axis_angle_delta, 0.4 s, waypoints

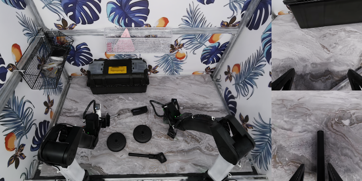R 366 -170 38, 60 -10 -79, -16 -99 1, 42. L 381 266 54, 89 0 -45, -3 -100 -7, 92. Camera -118 54 883, 64 -1 -77, -2 -100 0

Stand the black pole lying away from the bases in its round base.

right position: 1.7 -1.0 -2.5; rotation: -0.18 -0.98 -0.02 2.2; gripper: 4.1
left position: 0.0 0.0 0.0
